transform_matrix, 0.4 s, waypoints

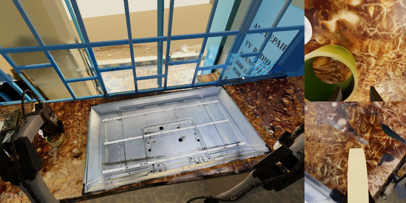R 269 -779 113, 34 -31 -89, -76 -65 -6, 18. L 430 450 63, 19 6 -98, 37 -93 2, 38. Camera -43 -66 890, 64 -4 -77, -6 -100 0
right matrix: 0.558 -0.758 0.337 0.269 -0.695 -0.649 -0.310 -0.779 0.454 -0.062 -0.889 0.113; gripper: 0.018
left matrix: 0.909 0.370 0.194 0.430 0.366 -0.929 0.058 0.450 0.202 0.018 -0.979 0.063; gripper: 0.038

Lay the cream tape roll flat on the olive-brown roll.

right matrix: 0.507 -0.678 0.532 0.285 -0.718 -0.674 -0.174 -0.657 0.476 -0.294 -0.828 0.225; gripper: 0.011
left matrix: 0.896 0.339 0.288 0.402 0.385 -0.915 -0.119 0.289 0.223 0.217 -0.950 0.132
